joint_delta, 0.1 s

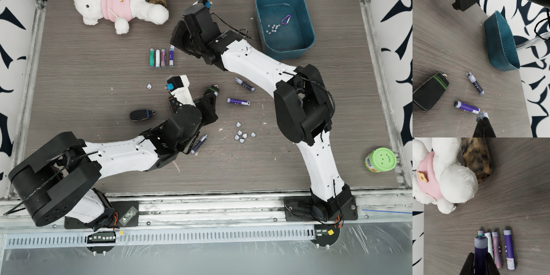R joints 38 134 109 -14 -3 58, 501 90 103, 58 52 -63, -9 -73 -68, 12. L joints -54 92 36 34 -19 -64, 299 -8 112, 78 -51 -38, -4 -63 77, 2. Camera -44 26 861, 29 -2 -96, -3 -100 1

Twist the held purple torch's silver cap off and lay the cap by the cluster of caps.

R520624732239601357488 L467527526421582815498
